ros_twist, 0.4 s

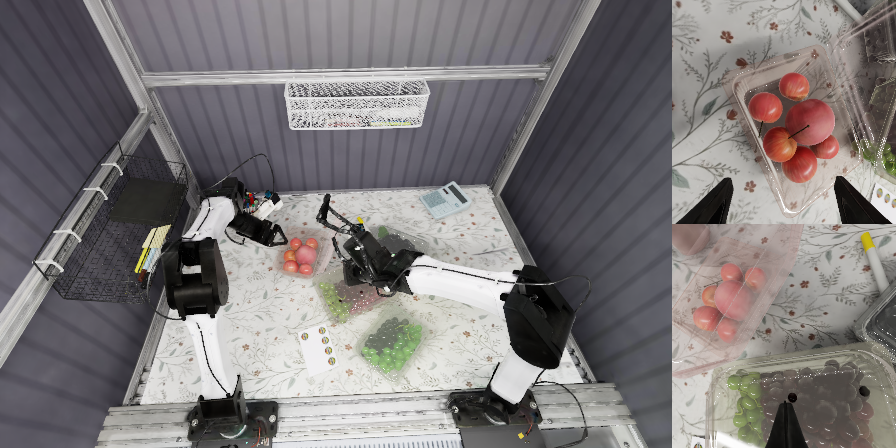R 329 9 131, 57 30 -77, 25 -95 -19, 0. L 452 230 118, 17 -55 -82, -59 -72 36, 74. Camera -127 64 870, 64 -2 -77, -4 -100 -1

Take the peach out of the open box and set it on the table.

right_twist: {linear: {x: -0.003, y: -0.001, z: -0.001}, angular: {x: 0.00, y: 0.00, z: 0.01}}
right_gripper: {position: 0.000}
left_twist: {linear: {x: 0.007, y: -0.058, z: -0.016}, angular: {x: 0.17, y: -0.08, z: -0.34}}
left_gripper: {position: 0.075}
